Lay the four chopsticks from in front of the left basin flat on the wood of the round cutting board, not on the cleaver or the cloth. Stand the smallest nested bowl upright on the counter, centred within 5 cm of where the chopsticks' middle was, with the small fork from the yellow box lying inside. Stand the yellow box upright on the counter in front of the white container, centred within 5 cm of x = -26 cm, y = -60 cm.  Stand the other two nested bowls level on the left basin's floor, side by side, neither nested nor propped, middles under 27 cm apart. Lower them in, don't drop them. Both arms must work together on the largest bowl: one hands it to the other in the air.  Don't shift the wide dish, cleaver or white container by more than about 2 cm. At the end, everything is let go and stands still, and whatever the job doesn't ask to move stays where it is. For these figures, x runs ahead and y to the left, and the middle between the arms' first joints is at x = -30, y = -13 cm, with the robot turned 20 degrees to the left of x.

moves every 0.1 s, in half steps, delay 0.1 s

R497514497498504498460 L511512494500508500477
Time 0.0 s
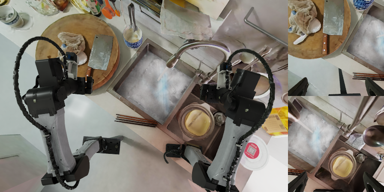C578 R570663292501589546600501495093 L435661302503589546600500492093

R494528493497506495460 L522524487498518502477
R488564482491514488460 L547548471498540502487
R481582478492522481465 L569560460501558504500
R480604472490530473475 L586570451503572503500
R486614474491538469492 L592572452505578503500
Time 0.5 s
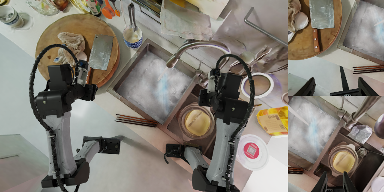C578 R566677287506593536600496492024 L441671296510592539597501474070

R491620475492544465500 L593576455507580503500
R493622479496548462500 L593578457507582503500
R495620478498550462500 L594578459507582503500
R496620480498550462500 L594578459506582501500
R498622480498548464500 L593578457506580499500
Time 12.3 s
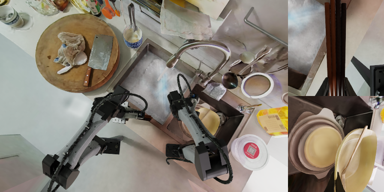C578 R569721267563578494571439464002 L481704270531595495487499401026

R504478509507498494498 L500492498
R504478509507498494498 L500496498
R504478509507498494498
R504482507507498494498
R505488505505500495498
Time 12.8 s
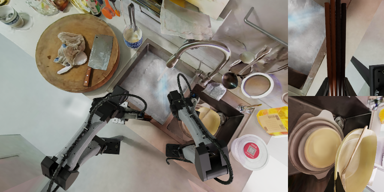C578 R569720268564577495571439464002 L481703270531595495487499401026

R504494501
R502496502
hold
hold
hold
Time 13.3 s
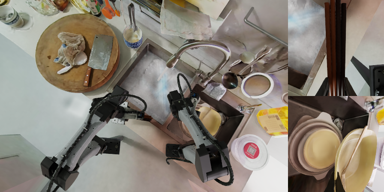C578 R570718268565576496570439463002 L481703270532595495486500401026

hold
R509494494 L486498511500492500500
R515490486500504500498 L474498522500482500500
R538478465500508502498 L441498548502462498500
R556470447497510503498 L418498565502448498500
R577460422493512504498 L400500579502436498500
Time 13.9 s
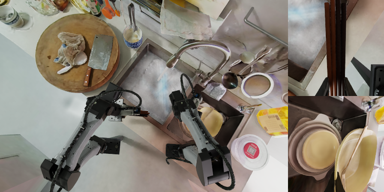C578 R574715266564577497569442457002 L473702277533594502505500400026

R586458408487510505498 L397500582502432498500
R588462397484510503498 L398500587502432498500
R586468395482506504498 L396502594501430496500
R582480394480502504498 L394504597501426496500
R580486397483498506498 L390506597501424496500
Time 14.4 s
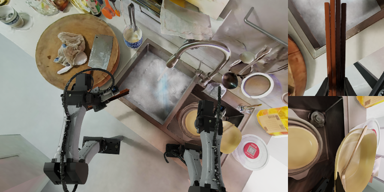C578 R590705248561578487561444445002 L452701291530594516547500412026

R577496402487494507498 L384504597503424495500
R575500412491490508498 L378506598503422497500
R564508419495486507498 L367508596503420497500
R561510423499482504498 L361510596504418499500
R544516421504480499498 L350512594502416502500
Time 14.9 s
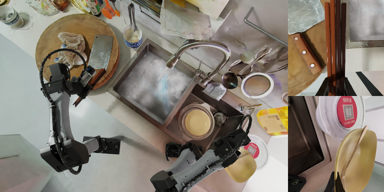C578 R602703220553579470553441439002 L427701308522593530583499445026

R534514419505478495498 L344514591503416503500
R523526426506474490498 L339516588503416503500
R523536434505472487498 L334518583503416503500
R526558460503468485498 L331518581501414504500
R535568480500466482498 L331518580501414504500
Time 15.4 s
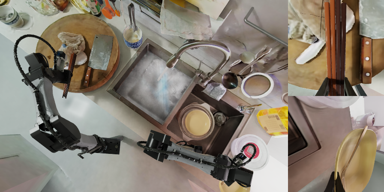C578 R597711197543584466549447431002 L398702323505592538600498492026

R543566501499466478498 L334524577501414504500
R546558504497472476498 L338530572498416502500
R547536502495478475498 L365552558494430501500
R547520500495484475498 L393572544487442499500
R545506499496486474498 L434582518483462496500
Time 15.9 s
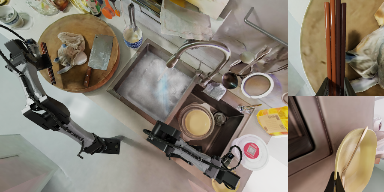C578 R596728196545585472557449435002 L367706341485591538592499539026

R541504499497488476498 L461578508483474496500
R535504503500488480498 L477562497485484497500
R531506503500490482498 L479548498490488500500
R526508507501490485498 L482540500492490502500
R524510507503490487498 L480540500492490502500
